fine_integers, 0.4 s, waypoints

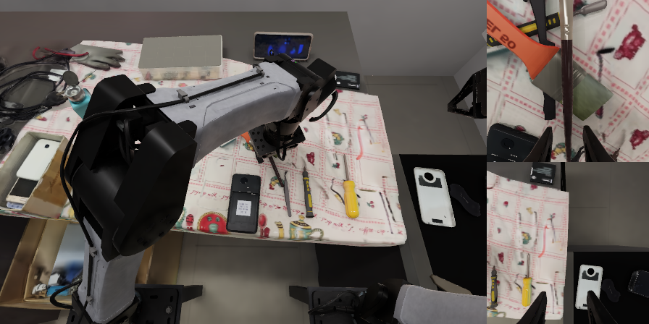R 319 -365 221, 41 1 -91, 0 -100 -1, 41. L 331 -54 46, 15 7 -99, 36 -93 -1, 32. Camera 56 -3 551, 43 2 -90, 2 -100 -1
31884,-36527,22109,-30636,48,-6568,4130,33102,-5438,4635,-30392,-5706,-2476,3163

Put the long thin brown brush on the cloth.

31888,-36501,22111,-30635,42,-6569,4208,33439,-5282,2635,-30355,-5667,-2418,3092
